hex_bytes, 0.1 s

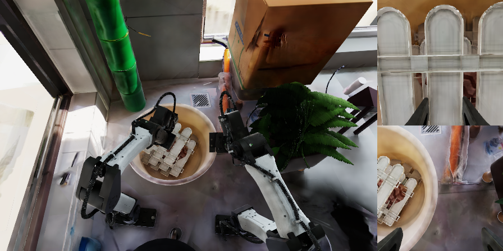R 147 698 385, -2 83 56, 100 0 3, 93. L -84 843 466, 18 92 34, 88 0 -47, 38. Camera 961, 1 84 54, 100 -1 0

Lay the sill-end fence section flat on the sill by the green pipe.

80080080080080080000B82674272F82C7F579EBBF
